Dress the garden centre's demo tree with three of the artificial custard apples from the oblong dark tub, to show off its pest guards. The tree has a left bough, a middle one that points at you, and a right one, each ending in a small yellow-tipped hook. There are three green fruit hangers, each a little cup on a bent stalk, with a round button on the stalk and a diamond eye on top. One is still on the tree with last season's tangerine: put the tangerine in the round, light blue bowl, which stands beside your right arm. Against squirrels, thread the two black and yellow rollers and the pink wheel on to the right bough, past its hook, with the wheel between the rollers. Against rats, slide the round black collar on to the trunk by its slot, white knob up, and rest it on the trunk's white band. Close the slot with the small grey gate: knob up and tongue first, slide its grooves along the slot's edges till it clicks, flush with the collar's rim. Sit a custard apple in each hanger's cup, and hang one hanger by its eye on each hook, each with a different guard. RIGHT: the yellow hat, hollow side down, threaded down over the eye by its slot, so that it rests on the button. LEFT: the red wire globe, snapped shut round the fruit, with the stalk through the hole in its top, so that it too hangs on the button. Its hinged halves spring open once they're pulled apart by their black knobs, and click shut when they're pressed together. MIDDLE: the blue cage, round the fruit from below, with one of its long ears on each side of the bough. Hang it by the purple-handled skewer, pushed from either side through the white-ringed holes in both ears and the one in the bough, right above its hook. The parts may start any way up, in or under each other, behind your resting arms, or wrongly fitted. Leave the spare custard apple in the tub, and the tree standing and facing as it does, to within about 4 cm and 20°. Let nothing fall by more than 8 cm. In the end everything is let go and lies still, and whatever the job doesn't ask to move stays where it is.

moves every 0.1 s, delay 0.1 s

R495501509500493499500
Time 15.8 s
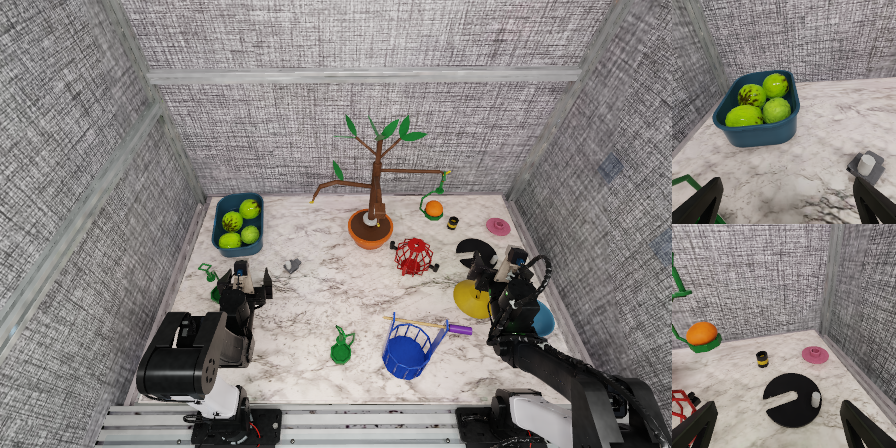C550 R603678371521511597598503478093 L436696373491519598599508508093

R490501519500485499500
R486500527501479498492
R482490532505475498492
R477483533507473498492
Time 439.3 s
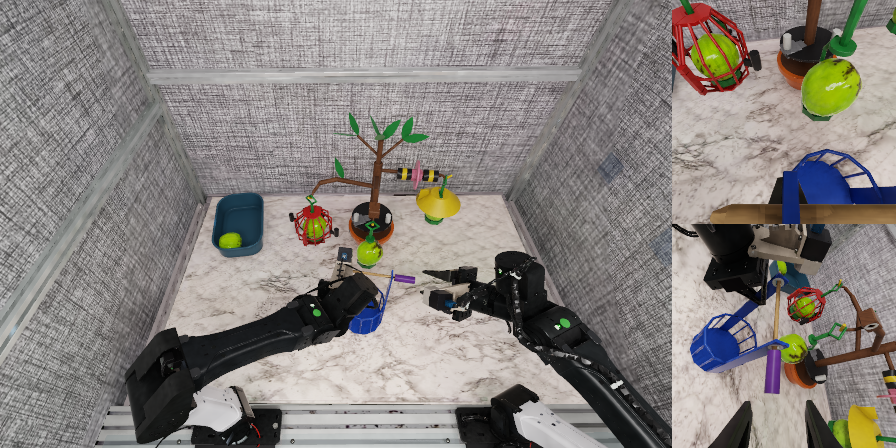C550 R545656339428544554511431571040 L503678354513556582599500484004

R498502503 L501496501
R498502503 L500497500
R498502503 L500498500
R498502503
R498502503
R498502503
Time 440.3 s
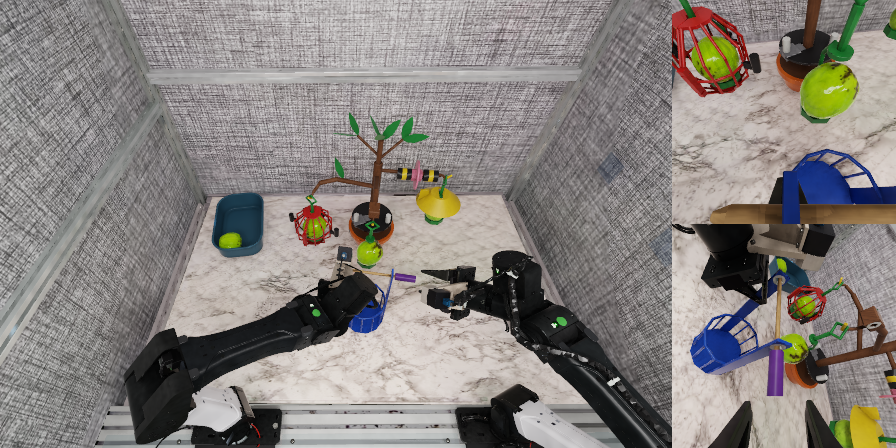C550 R545657340429545554512431572040 L504677354513555582599499484004

hold
hold
hold
hold
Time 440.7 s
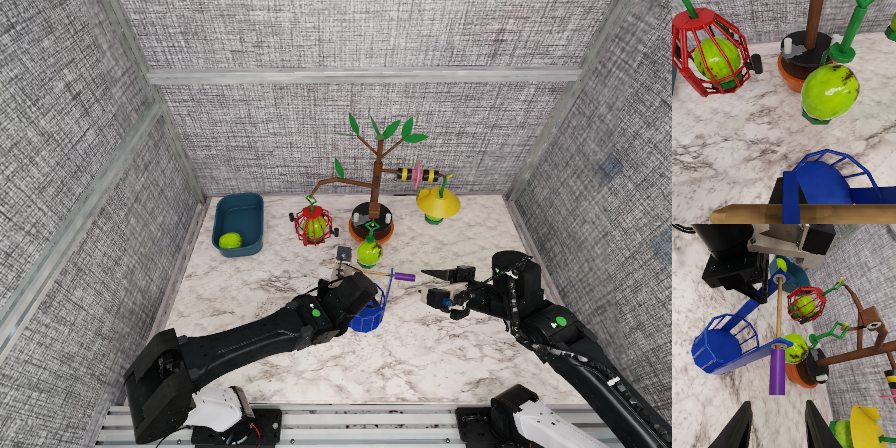C550 R545657340429545554512431572040 L503677355513555583599499485004

hold
R496505504
R491509508
R488512510500500499500
R488512513
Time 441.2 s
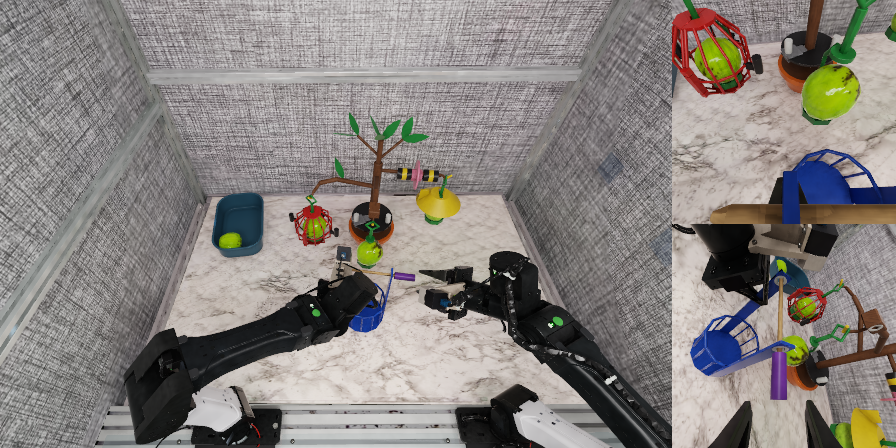C550 R543658340428544554511431572040 L503677355513555583599499485004

R489509513
R491506512
R494500508
R494500507
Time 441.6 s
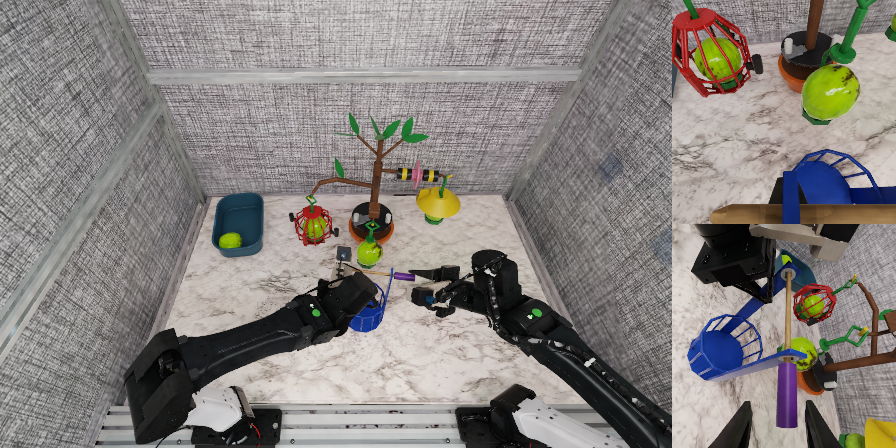C550 R539663344429546553510432573040 L503677355513555583599499485004

R494500507
R494503506
R494504507
R494503506
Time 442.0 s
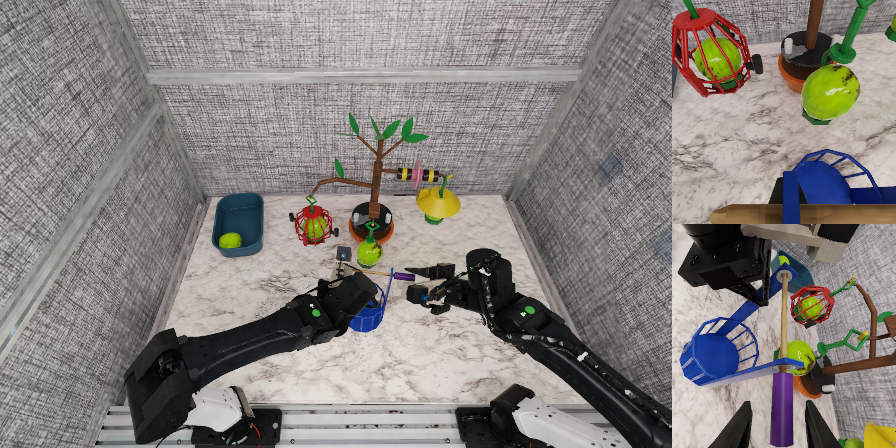C550 R537664346429546554511432572040 L503677355513555583599499485004

R494503507
R496502505
R498501504
hold
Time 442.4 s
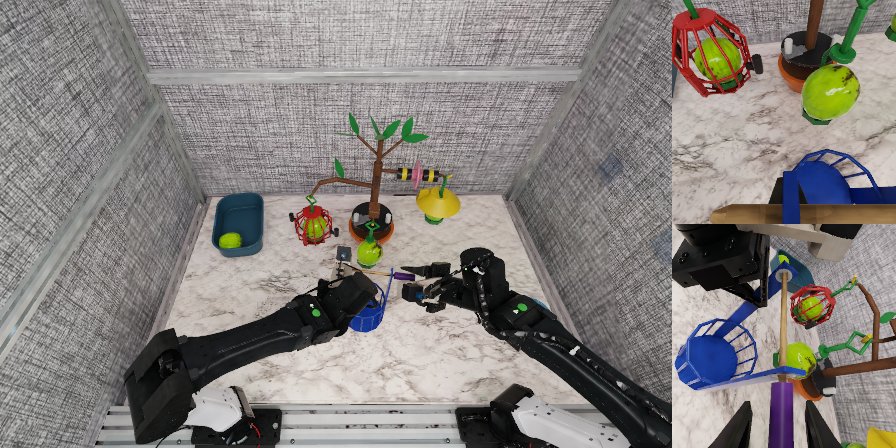C550 R536664347429545554511431572040 L503677355513555583599499485004

hold
hold
hold
hold
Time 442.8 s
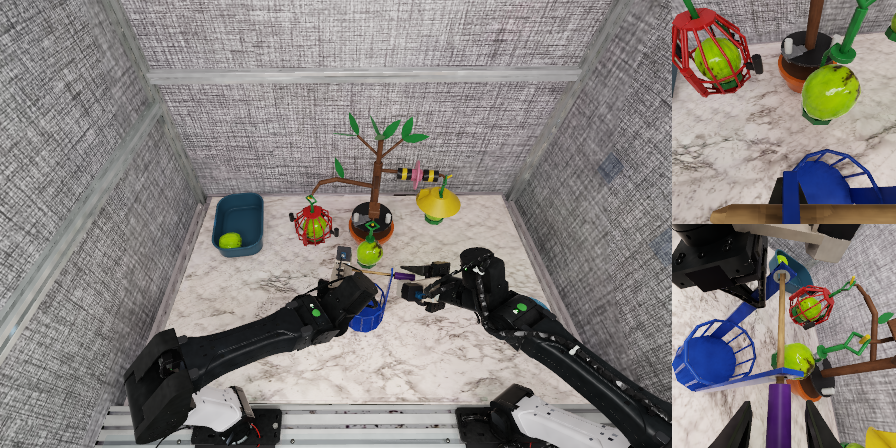C550 R536664347429545554511431572040 L503677355513555583599499485004

hold
hold
hold
R500500500500500500460
R500500500500499500460
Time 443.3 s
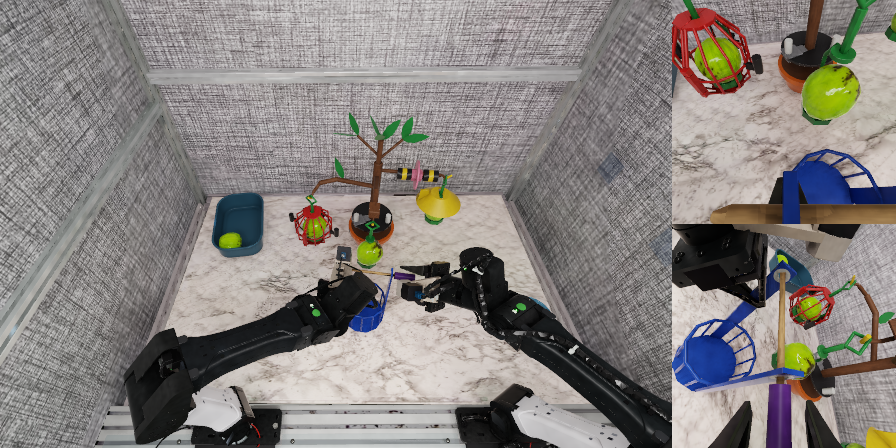C550 R536664347429545554511431572017 L503677355513555583599499485004

R500500500500500500483
R500500499500499500485
R500500499500499500485
R500501499499499500485
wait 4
R503500499
R505500498
R506501497
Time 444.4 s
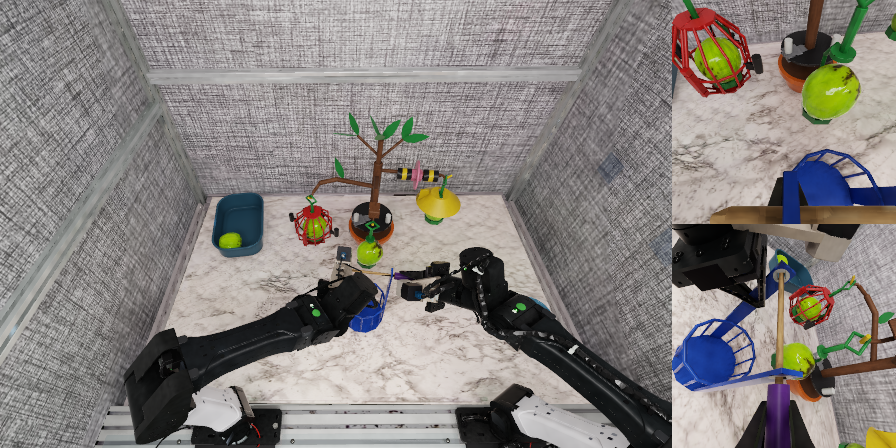C550 R536664347429545554511431572015 L503677355513555583599499485004

R508501497
R510501496
R512501496
R511501496
